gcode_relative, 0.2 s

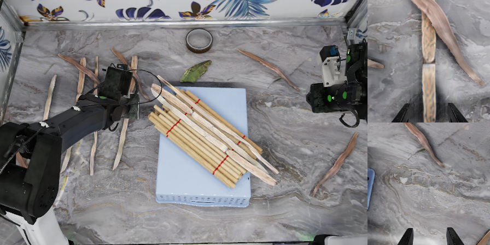R 379 -327 160, 46 5 -88, 10 -99 0, 36. L 438 182 25, 51 -3 -86, -8 -100 -1, 41. Camera 11 12 838, 41 0 -91, -1 -100 -1

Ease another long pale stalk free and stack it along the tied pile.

T1 G91 G1 X2.9 Y-11.1 Z-2.6 A0.0 B0.2 C-1.2 S36.7
T2 G91 G1 X0.3 Y0.3 Z0.1 A-0.2 B-0.2 C0.3 S40.2
